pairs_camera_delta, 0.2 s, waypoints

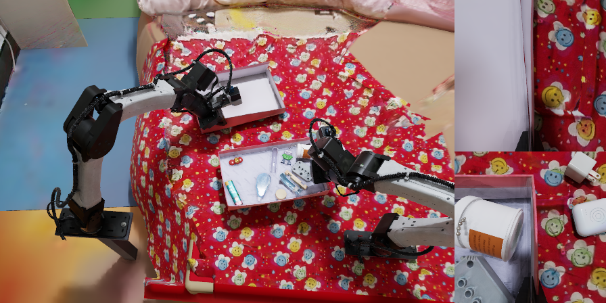R 266 40 1031, -9 -8 99, 99 -15 8, 2. L -13 -93 1112, 58 33 75, 24 81 -54, 4. Camera 1023, 1 -45 -89

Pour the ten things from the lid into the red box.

R: position x=+29 y=-45 z=-40 rotation rx=+1.1 ry=-4.2 rz=-4.6 grip=-2 | L: position x=+0 y=-1 z=-7 rotation rx=-0.5 ry=-0.1 rz=+0.2 grip=-4
